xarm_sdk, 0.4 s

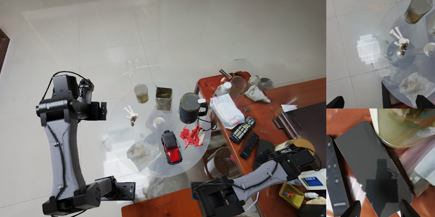R 104 -458 144, 26 -36 -90, -82 -57 -1, 51. L 276 283 299, 44 -1 -90, 0 -100 1, 92. Camera -41 16 898, 48 -2 -87, -1 -100 2
right.set_servo_cartesian([104.1, -457.7, 144.3, -179.3, -26.0, -55.8])
right.set_gripper_position(474)
left.set_servo_cartesian([275.8, 282.8, 298.6, 179.3, -26.4, 0.5])
left.set_gripper_position(850)

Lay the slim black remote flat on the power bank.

right.set_servo_cartesian([147.7, -430.2, 152.2, -179.5, -23.6, -46.4])
right.set_gripper_position(476)
left.set_servo_cartesian([275.6, 282.8, 298.7, 179.3, -26.4, 0.5])
